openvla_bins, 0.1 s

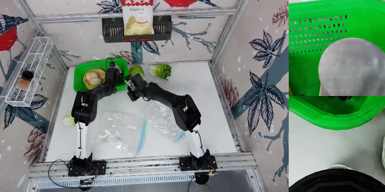R -71 -20 1053, -39 5 92, 74 -58 35, 62. L -207 -152 1163, -2 -46 89, 100 -3 1, 73. Camera 969, -2 -53 -85

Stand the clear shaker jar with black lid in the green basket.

128 129 129 128 128 128 59 128 129 126 128 128 128 203
